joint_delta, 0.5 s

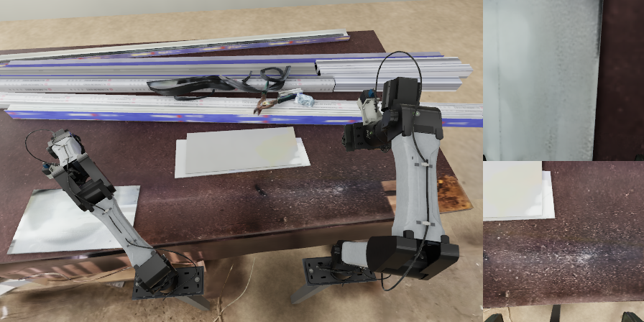R joints -13 75 91 -78 -6 -11, 280 -305 370, 48 0 -88, 0 -100 0, 76. L joints 38 151 128 -63 -21 -50, 372 626 58, -16 32 -93, 99 1 -17, 92. Camera -142 37 970, 53 -3 -84, -7 -100 -1

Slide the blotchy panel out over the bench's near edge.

R500500500503500500501 L505528489535484492500
